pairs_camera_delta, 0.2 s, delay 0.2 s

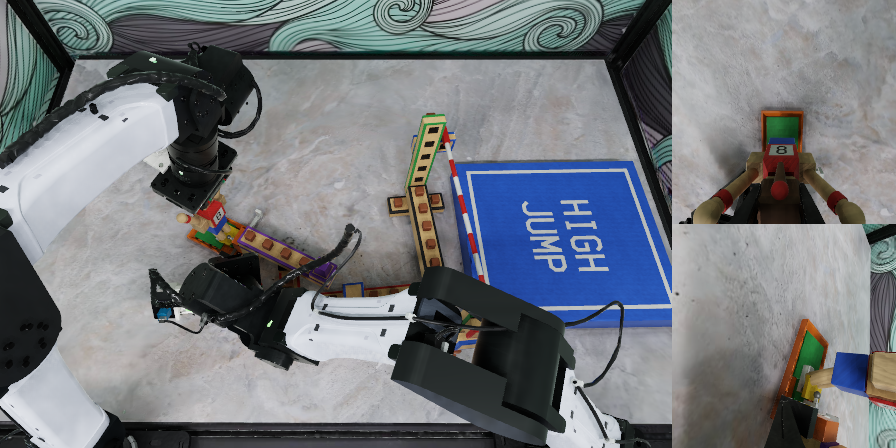R -176 68 734, -44 -31 84, -3 -93 -36, 0. L -200 -43 678, -22 34 91, 45 -80 41, 26. Camera 717, 0 -45 -89

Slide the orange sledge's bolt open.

R: position x=+1 y=+0 z=-3 rotation rx=+0.0 ry=+0.0 rz=-1.1 | L: position x=+1 y=+13 z=+8 rotation rx=-2.5 ry=+0.4 rz=-0.2 grip=-14
